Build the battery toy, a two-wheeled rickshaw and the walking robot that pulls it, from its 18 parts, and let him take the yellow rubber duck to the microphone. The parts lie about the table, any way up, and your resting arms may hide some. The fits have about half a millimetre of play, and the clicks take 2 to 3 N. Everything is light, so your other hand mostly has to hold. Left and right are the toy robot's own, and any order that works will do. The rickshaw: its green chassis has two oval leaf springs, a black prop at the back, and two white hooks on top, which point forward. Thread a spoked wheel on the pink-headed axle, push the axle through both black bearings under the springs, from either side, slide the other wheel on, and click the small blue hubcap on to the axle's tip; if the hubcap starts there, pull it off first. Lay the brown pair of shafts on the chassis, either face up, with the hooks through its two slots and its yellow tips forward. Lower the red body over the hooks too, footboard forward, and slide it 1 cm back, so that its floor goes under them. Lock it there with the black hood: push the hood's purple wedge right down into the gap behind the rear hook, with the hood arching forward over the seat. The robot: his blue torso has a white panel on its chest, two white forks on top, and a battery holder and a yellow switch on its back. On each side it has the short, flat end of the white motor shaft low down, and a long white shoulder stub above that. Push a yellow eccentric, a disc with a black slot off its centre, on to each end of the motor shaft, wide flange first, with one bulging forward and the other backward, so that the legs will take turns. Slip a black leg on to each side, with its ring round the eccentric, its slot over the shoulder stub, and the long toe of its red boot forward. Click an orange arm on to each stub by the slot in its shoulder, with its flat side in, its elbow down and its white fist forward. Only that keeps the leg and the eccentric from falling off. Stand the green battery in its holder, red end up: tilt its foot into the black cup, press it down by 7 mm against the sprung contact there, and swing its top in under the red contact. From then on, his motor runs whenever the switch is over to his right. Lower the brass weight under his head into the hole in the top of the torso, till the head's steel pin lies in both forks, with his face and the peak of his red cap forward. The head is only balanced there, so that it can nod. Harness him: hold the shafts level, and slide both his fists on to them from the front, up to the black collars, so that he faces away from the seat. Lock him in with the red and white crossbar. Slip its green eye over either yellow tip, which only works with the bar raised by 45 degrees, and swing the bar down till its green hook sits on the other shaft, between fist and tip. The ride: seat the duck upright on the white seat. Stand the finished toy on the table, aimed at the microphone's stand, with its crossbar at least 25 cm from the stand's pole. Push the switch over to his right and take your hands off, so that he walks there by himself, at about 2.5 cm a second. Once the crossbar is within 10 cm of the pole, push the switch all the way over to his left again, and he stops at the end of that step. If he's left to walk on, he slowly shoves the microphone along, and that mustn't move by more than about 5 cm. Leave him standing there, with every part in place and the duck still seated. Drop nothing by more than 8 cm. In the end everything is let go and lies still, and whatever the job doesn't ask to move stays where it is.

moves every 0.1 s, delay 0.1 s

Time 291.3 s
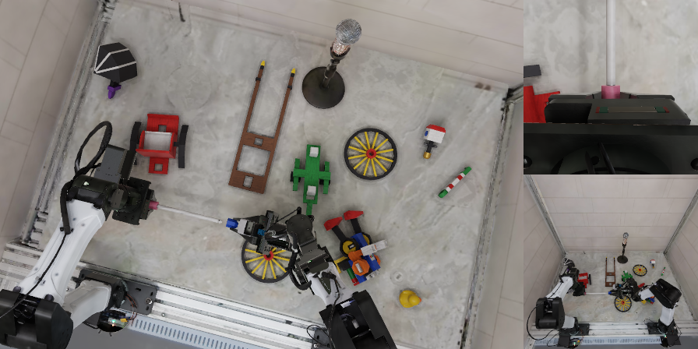C582 R483762256408528527472500404021 L432763269530595495473504404019

R505497494
R505497494
R504497494
R504497494
R504497494
R504497494
R504497494
R504496496
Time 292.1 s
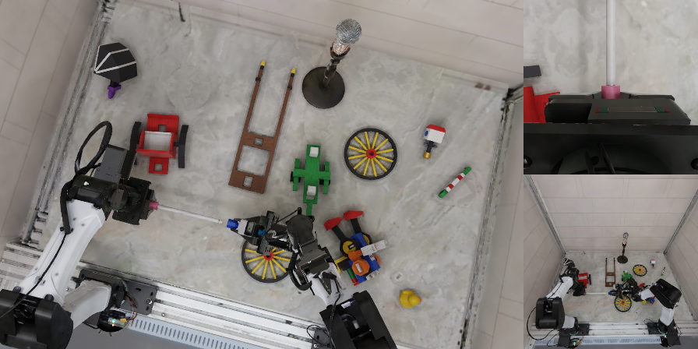C582 R484762255408528527472500404021 L433763269530595495473504404019

R502497498
R501499499
hold
hold
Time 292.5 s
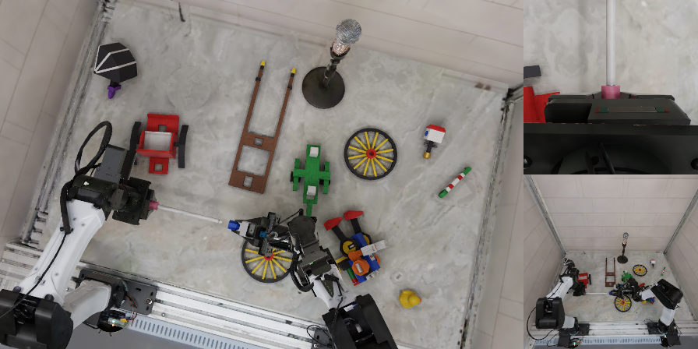C582 R484761254407527526473501404021 L433763269530595495473504404019

R512501497
R524500495499501500490
R533498496490507500490
R534495498482513500490
R532494499473518500490
